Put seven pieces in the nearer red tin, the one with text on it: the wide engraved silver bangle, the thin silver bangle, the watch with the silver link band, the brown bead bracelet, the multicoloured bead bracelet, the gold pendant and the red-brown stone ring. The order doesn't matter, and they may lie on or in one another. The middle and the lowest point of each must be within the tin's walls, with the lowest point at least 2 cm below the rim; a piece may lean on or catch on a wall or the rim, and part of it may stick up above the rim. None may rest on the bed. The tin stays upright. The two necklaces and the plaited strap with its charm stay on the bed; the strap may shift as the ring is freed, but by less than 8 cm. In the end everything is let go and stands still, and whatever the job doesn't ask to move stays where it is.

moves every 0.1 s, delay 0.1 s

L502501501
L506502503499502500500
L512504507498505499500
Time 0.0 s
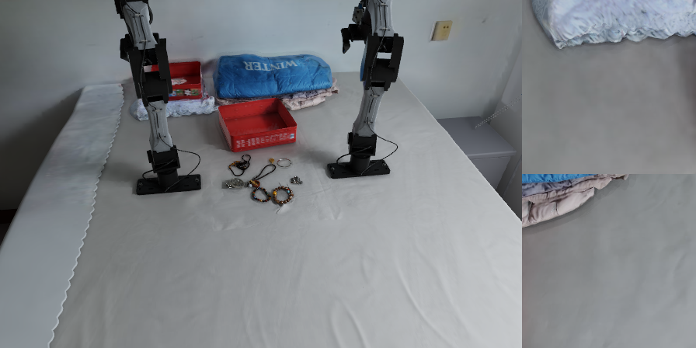C538 R581640599492589546599503512092 L408642574495588548599500511093

L522507511498509499500
L531509514497512499500
L539511516497514499500
L546514517496516499500
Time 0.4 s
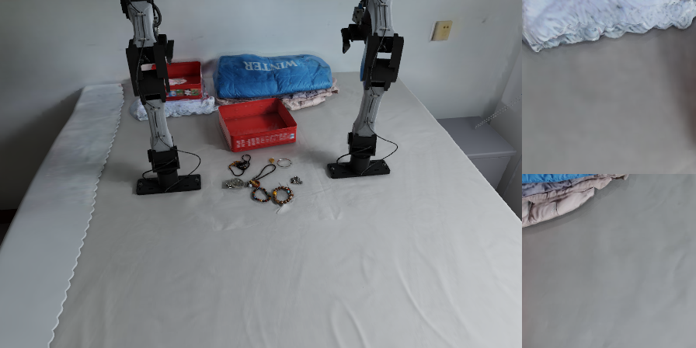C538 R581640599492589546599503512092 L416645577501589545600499500093

L554517516495518499500
L561519513494519500500
L567521508494521501500
L572523502494522501500
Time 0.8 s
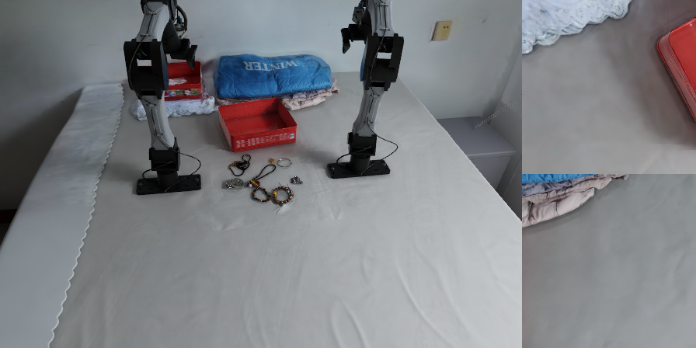C538 R581640599492589546599503512092 L435650582513592537597496477093

L576524495494523502500
L580526487493524503500
L582527477493525504500
L581529468494525505500
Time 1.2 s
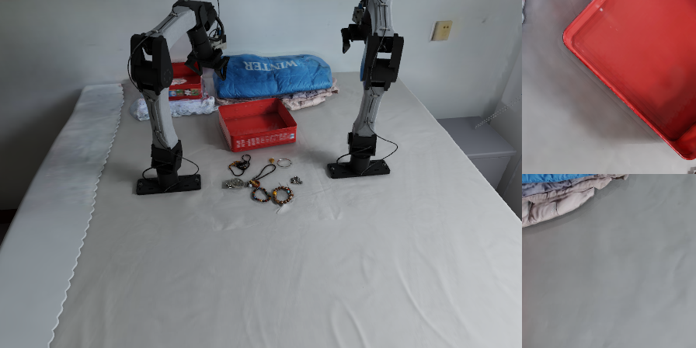C538 R581640599492589546599503512092 L463659578520595524586494449093

L579529458495525506500
L575530449496525506500
L569530441496525507500
L562530434497525508500
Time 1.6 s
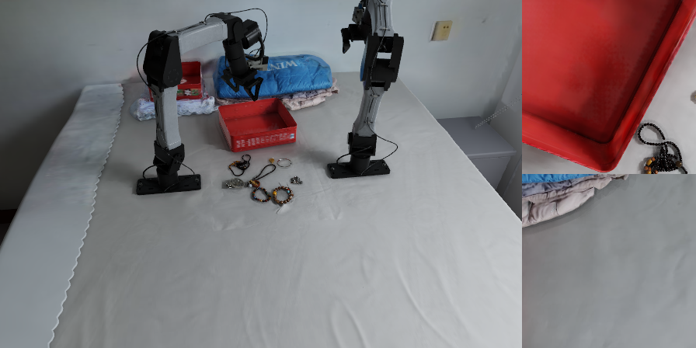C538 R581640599492589546599503512092 L490669562520597509564494424093

L555530430498525508500
L546530426499524507500
L536529425500523507500
L528528425500521507500
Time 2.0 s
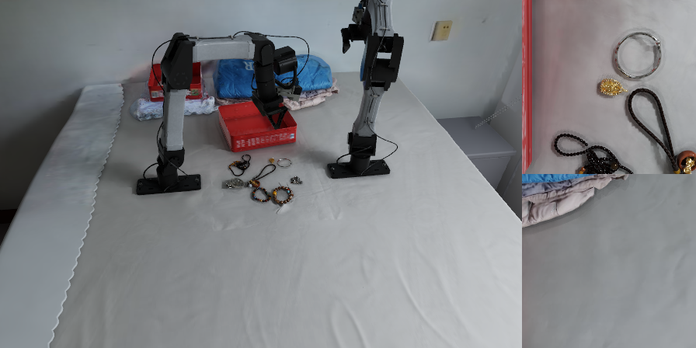C538 R581640599492589546599503512092 L509678537513599499537495407093

L521527428501520507500
L514525433502518506500
L508523438503517506500
L503520445503515505500
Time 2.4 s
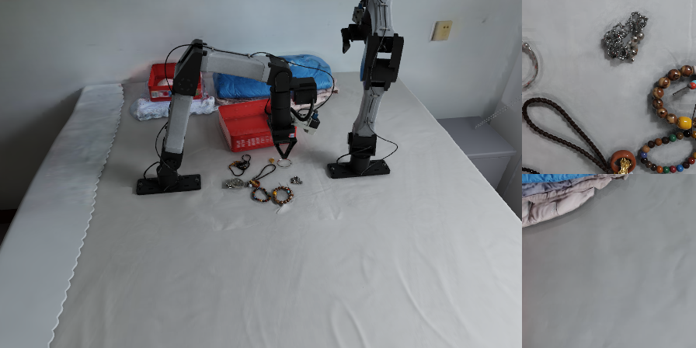C538 R581640599492589546599503512092 L515687511505600496512496401093

L501518454503513504500
L499515463503510502500
L499512473503507502500
L499509483502504501500
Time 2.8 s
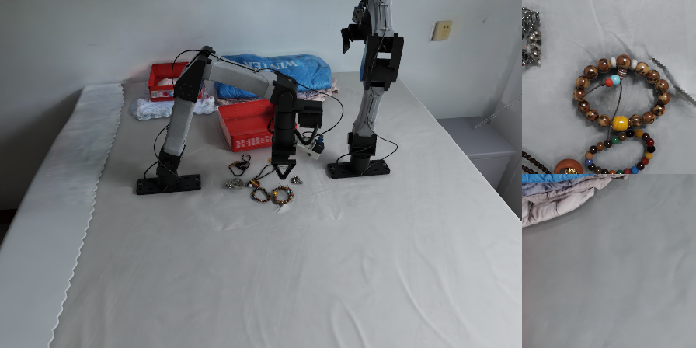C538 R581640599492589546599503512092 L515692495500600497496497400093

L501506493
L502504498
L502503499
L502503499
L502503499
L502503499
L502503499
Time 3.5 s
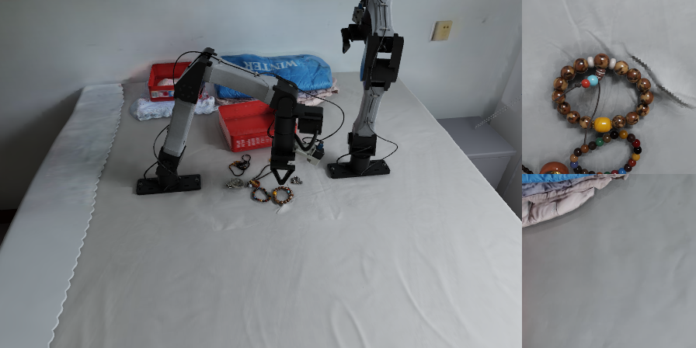C538 R581640599492589546599503512092 L515693493499600497494497400093

L501503499
L500502499
hold
hold
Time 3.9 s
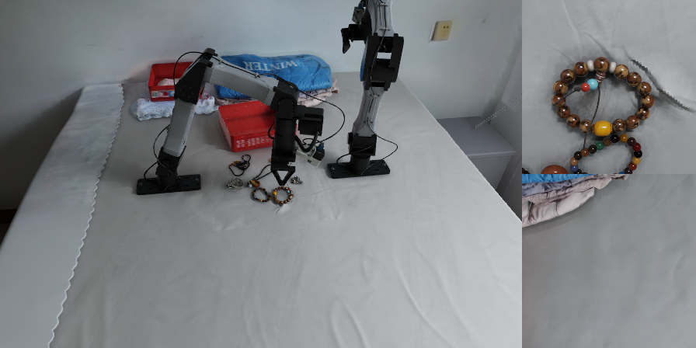C538 R581640599492589546599503512092 L515693493499600498494498400093

hold
L500504497501505500469
L500508495501509500469
L499511493500513501460
L498512493500515501468
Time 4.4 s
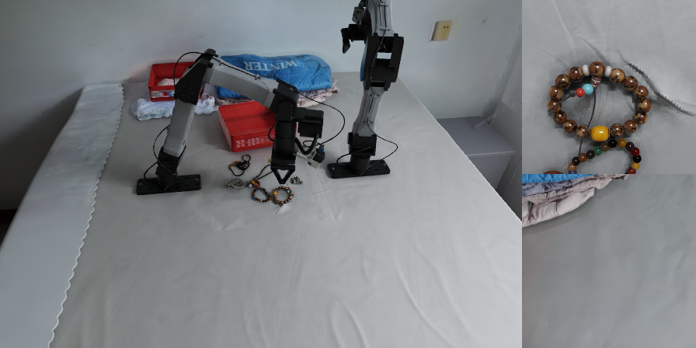C538 R581640599492589546599503512092 L515695491500600499491499400055

L498516491500520501483
L497519488500524500500
L496523488500524501500
L496525490500523501500
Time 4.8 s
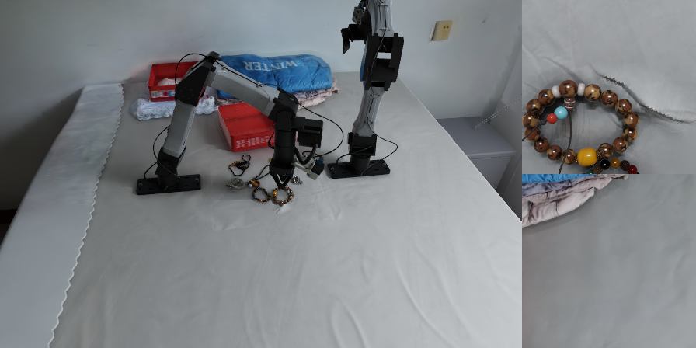C538 R581640599492589546599503512092 L515701488500600499473499404031

L497524494500516501500
L497521497500509502500
L498517499500505501500
L499511499500503501500
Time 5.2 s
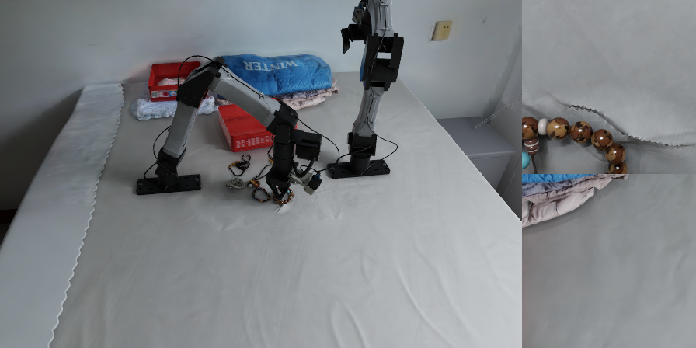C538 R581640599492589546599503512092 L515709486499600499461499408031

L499509499
L500508499
L499509500
L498509500
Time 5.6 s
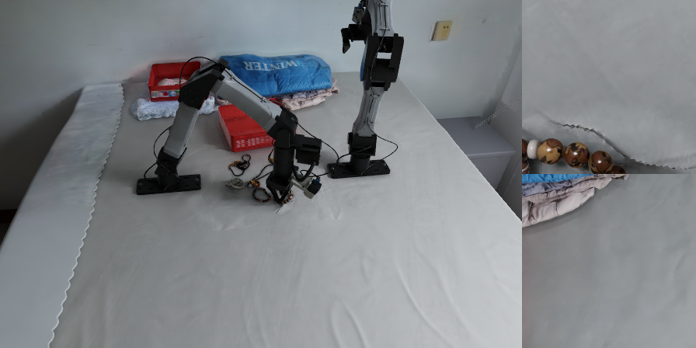C538 R581640599492589546599503512092 L515712486499600499460499408031

L499509500
L499509500
L499507500
L499504500
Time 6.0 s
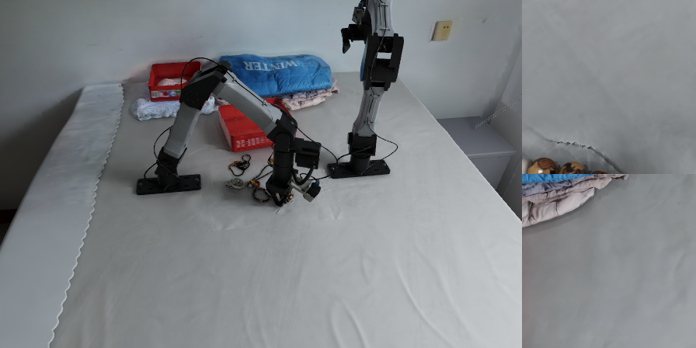C538 R581640599492589546599503512092 L515714486499600499460499408031

L499504500
L499504500
L499504500
L499504500
L499504500
L499504500
L499504500
L499504500
L499504500
L499504500
L499504500
L499504500
L499504500500502500495
L499504500500502500495
L498504499499502501492
L498504500499502501492
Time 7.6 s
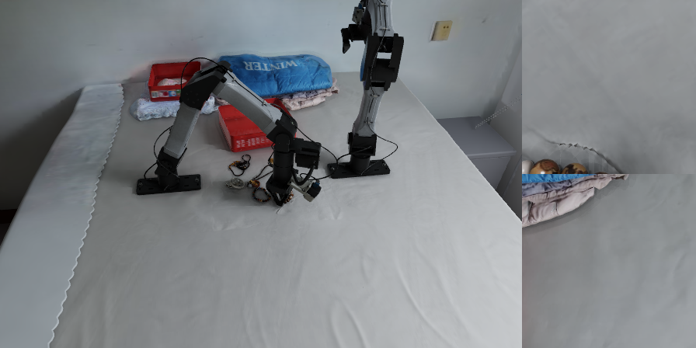C538 R581640599492589546599503512092 L515714486500600499460499408026

L497504500499502501492
L497504500500502502492
L496504500500502502492
L497504500500502502494
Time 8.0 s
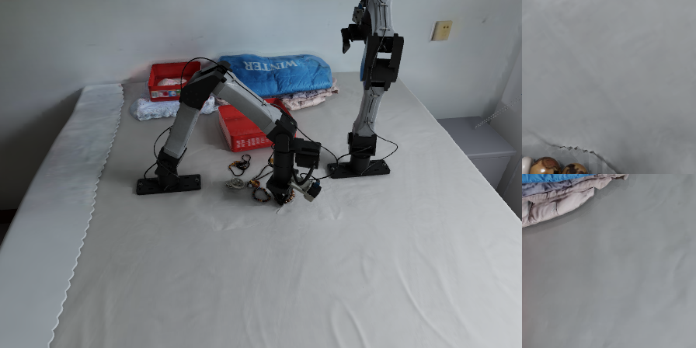C538 R581640599492589546599503512092 L515714486500600499460499408015

L497504500500502502494
L497504500500502502495
L497504500500502502506
L503485499499502498500
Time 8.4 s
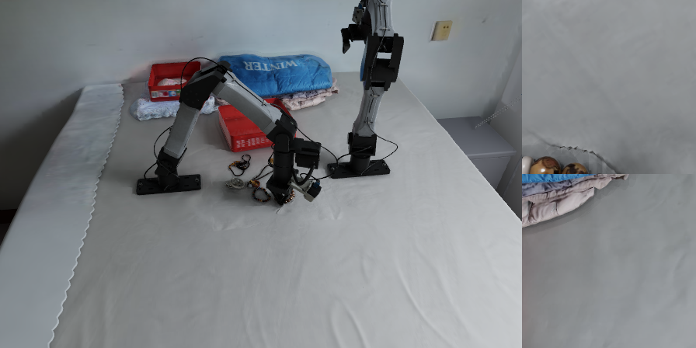C538 R581640599492589546599503512092 L515714486500600499460499408015

L509467498498502494500
L509453498498502494500
L512441497498501492500
L514433503497500490500
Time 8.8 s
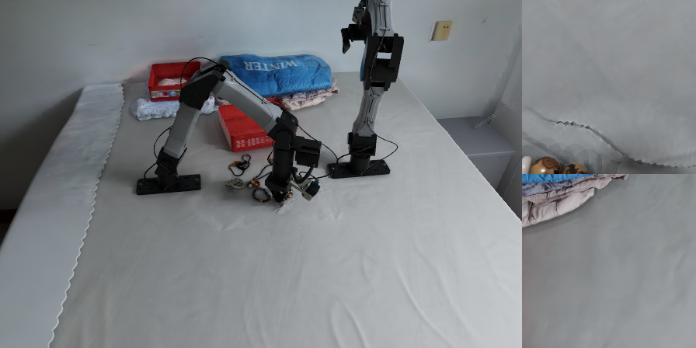C538 R581640599492589546599503512092 L513711487496600500459499409015

L513432509497499489500
L509436515498499490500
L506439519498499491500
L506458514498500493500
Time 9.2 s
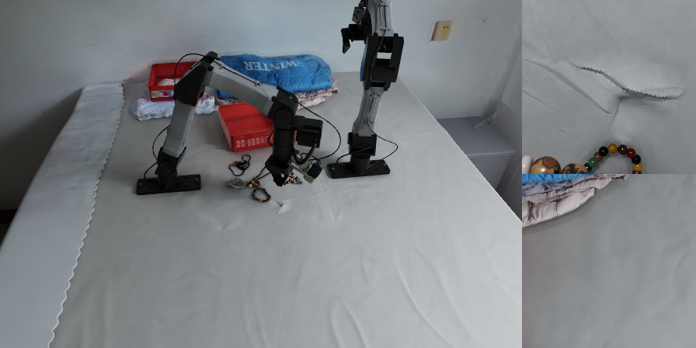C538 R581640599492589546599503512092 L514696488498600500458499409015

L506475507498500494500
L504487502499500497500
L502491501
L502494501499500498500
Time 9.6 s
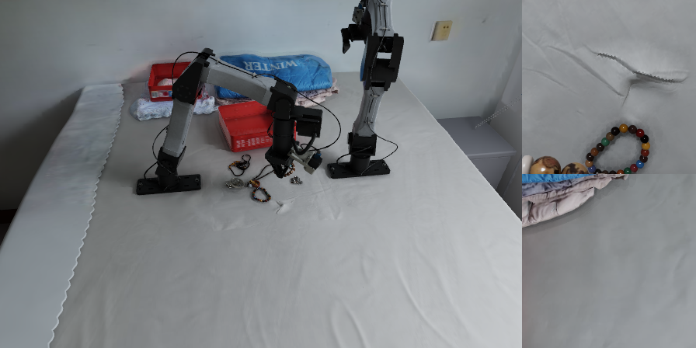C538 R581640599492589546599503512092 L514692490499600499458499409015

L500496501499500499500
L499499500499500500500
L499501500499500501500
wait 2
L500497500
L500497500
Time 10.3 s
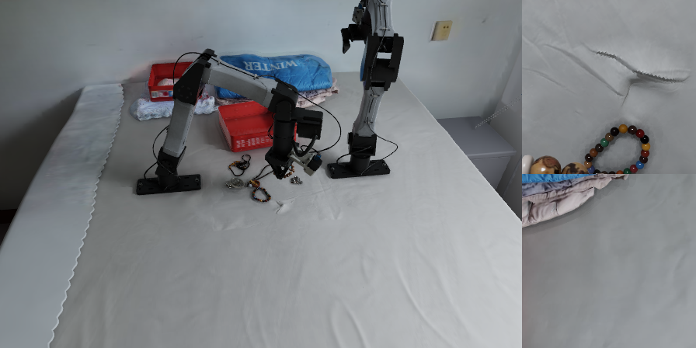C538 R581640599492589546599503512092 L514693490498600500458499409015

L500497501
L500497501
L500497501
L500497501
L500497501
L500497500
L500497500
L500497499
L500497499
L497491513500498497500
L494485526500496495500
L494481531499495494500
L494481535499494493500
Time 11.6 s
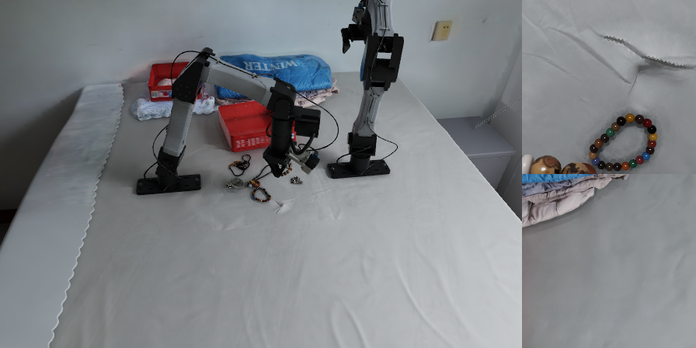C538 R581640599492589546599503512092 L512692494498600499460498408015

L491487536500494495500
L489493538500493497500
L489494539500492497500
L489494540500491496500
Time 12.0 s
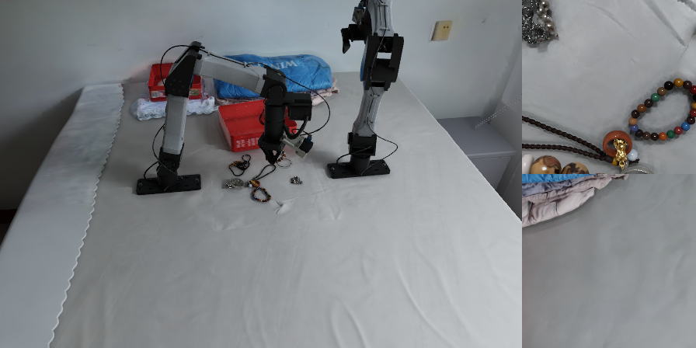C538 R581640599492589546599503512092 L508690506499600499468499405015

L489493540501491496500
L489493539501492496500
L489493539501492496500
L488493540501492496500
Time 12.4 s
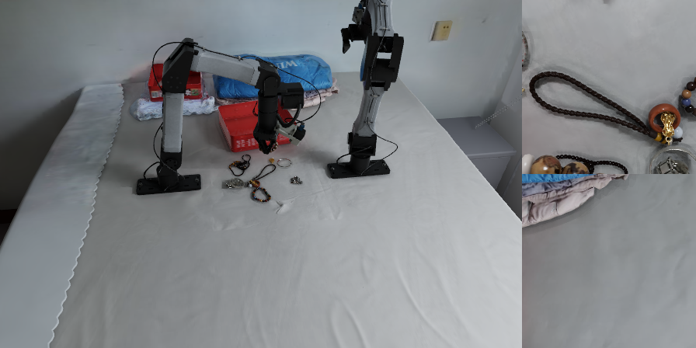C538 R581640599492589546599503512092 L503690519500600499479499402015

L488493540501492496500
L488494540501493497500
L489494540501493497500
L493495541501493497500
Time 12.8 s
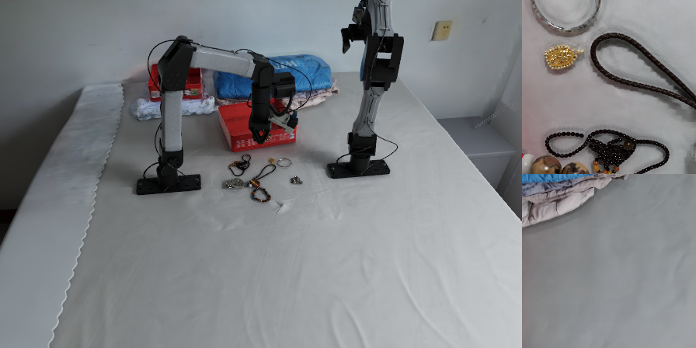C538 R581640599492589546599503512092 L499690532500600499489499401015

L497497543501493497500
L502497531501496497500
L500497531501496498500
L496496533501494499500
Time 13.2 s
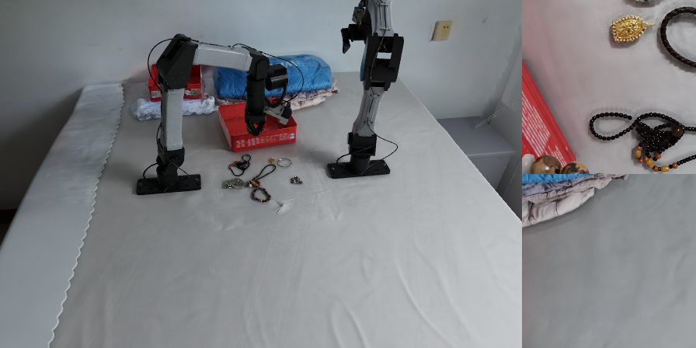C538 R581640599492589546599503512092 L495690543500600499497499400015

L492495542501492499500
L490496544501492499500
L490496543501492499500
L489495543501492499500
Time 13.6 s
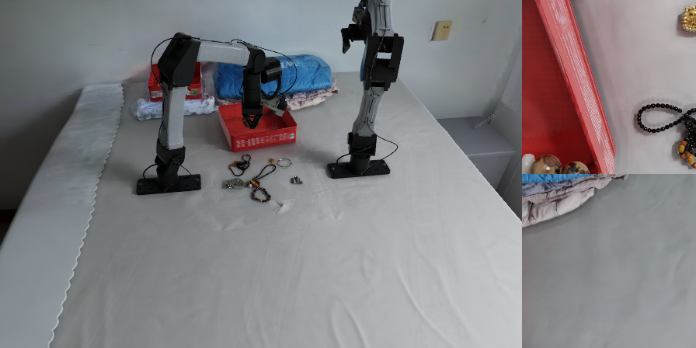C538 R581640599492589546599503512092 L491691555501600499507499400015

L489497543501492499500
L489498543501492499500
L491504543502492498506
L493509543503492498500
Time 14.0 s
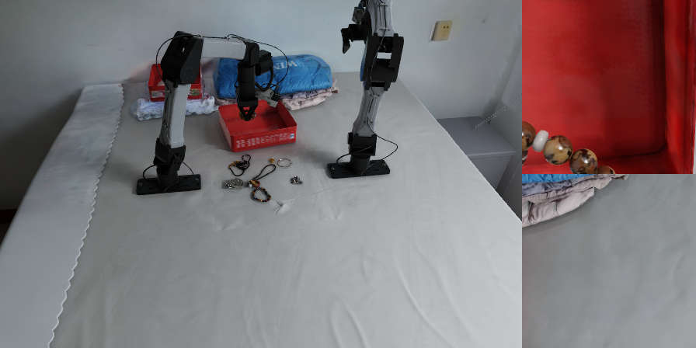C538 R581640599492589546599503512092 L486691568501600499517499401012

L497506531502494498500
L495514524501496499500
L492522520500498500500
L491524517
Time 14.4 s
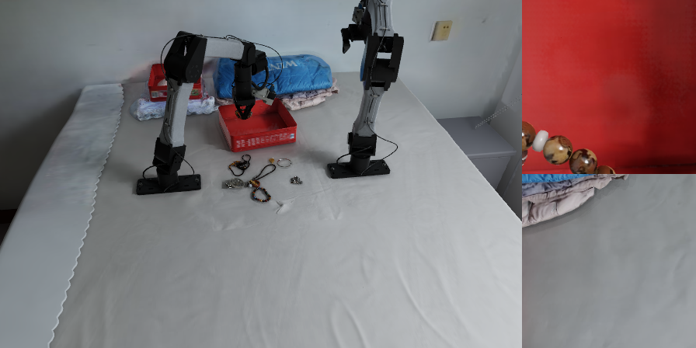C538 R581640599492589546599503512092 L484696577501600500523499403012

L489531513497498502500
L492531513
L494526512
L493523510
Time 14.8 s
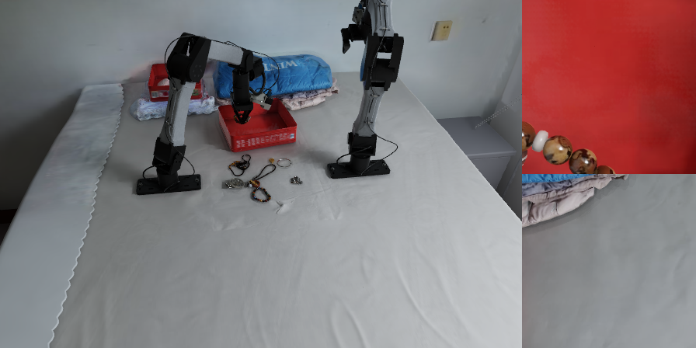C538 R581640599492589546599503512092 L482704581501600499525498403012

L495520509500498501500
L495519508
L494517507
L494514507
